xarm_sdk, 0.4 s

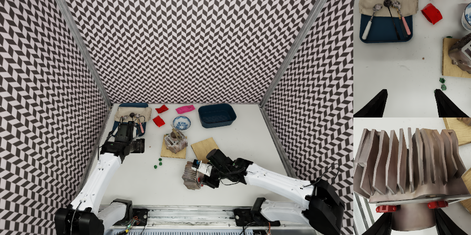R 162 -68 90, 15 45 -88, 94 -34 -2, 54. L 297 279 174, 56 0 -83, -1 -100 -1, 74. Camera -115 61 899, 63 1 -78, 0 -100 -1
right.set_servo_cartesian([162.4, -68.2, 90.1, -178.9, -28.1, 69.4])
right.set_gripper_position(504)
left.set_servo_cartesian([297.4, 279.4, 173.8, -179.5, -34.4, -0.6])
left.set_gripper_position(692)

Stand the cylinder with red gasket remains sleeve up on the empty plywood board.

right.set_servo_cartesian([183.1, -34.3, 137.6, -180.7, -21.4, 69.0])
right.set_gripper_position(394)
left.set_servo_cartesian([297.5, 279.4, 174.0, -179.5, -34.5, -0.6])
left.set_gripper_position(699)
